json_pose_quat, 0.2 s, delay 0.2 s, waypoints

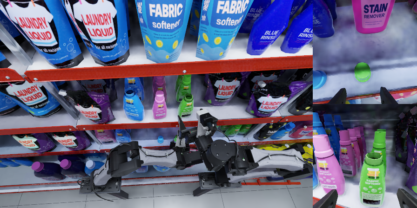R 162 -124 424, 96 26 -1, 26 -96 0, 87. L 195 -112 57, 78 -7 -62, -9 -100 -1, 49. Camera -136 -3 969, 54 1 -84, -3 -100 -3
{"right": {"position": [0.162, -0.124, 0.424], "rotation": [0.095, -0.706, -0.093, -0.696], "gripper": 0.087}, "left": {"position": [0.195, -0.112, 0.057], "rotation": [0.016, 0.900, -0.045, 0.433], "gripper": 0.049}}

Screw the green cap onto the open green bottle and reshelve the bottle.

{"right": {"position": [0.163, -0.133, 0.426], "rotation": [0.092, -0.703, -0.095, -0.699]}, "left": {"position": [0.195, -0.112, 0.058], "rotation": [0.016, 0.899, -0.041, 0.435]}}
